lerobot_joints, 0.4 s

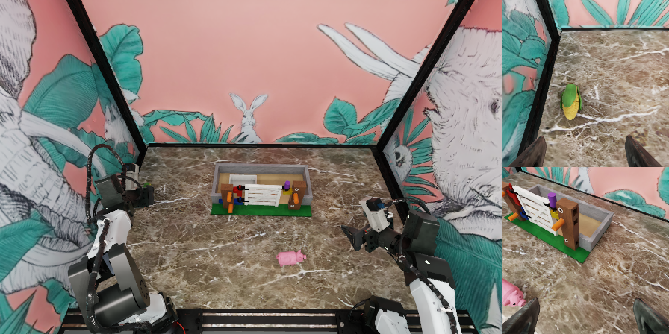R joints -14 40 36 -36 -37 -28, 246 -261 199, 74 44 -51, 52 -86 1, 91. L joints 24 83 51 -8 18 16, 385 449 156, 79 7 -61, 7 -100 -2, 74. Camera -106 61 884, 64 0 -77, 1 -100 1
{"right_j1.pos": -13.5, "right_j2.pos": 39.7, "right_j3.pos": 36.4, "right_j4.pos": -35.7, "right_j5.pos": -37.4, "right_j6.pos": -27.8, "right_grip.pos": 100, "left_j1.pos": 23.9, "left_j2.pos": 82.6, "left_j3.pos": 51.4, "left_j4.pos": -8.2, "left_j5.pos": 17.6, "left_j6.pos": 16.0, "left_grip.pos": 82}

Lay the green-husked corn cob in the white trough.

{"right_j1.pos": -13.5, "right_j2.pos": 39.7, "right_j3.pos": 36.4, "right_j4.pos": -35.7, "right_j5.pos": -37.4, "right_j6.pos": -27.8, "right_grip.pos": 100, "left_j1.pos": 26.6, "left_j2.pos": 95.3, "left_j3.pos": 46.2, "left_j4.pos": 16.2, "left_j5.pos": 23.5, "left_j6.pos": 15.2, "left_grip.pos": 83}
